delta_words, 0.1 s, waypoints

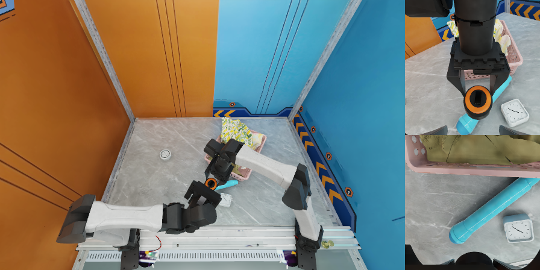R 42 747 335, -16 98 9, 85 19 -48, 53. L -1 710 262, 36 43 83, 85 23 -48, 74. Camera 879, 0 77 64, 100 1 0

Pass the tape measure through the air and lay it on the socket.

R left 1 tipaway 0 close 41 L right 6 down 5 away 7 tipaway 0
